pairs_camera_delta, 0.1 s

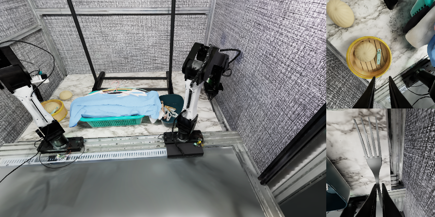R 280 -64 921, 2 73 69, 100 4 -7, 10. L -663 -51 827, 24 62 74, 86 22 -46, 26. Camera 669, 0 -75 -66

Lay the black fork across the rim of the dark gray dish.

R: position x=-15 y=-21 z=+28 rotation rx=-2.2 ry=-1.1 rz=+1.0 grip=-10 | L: position x=+0 y=+0 z=+0 rotation rx=+0.0 ry=+0.1 rz=-0.1 grip=+1
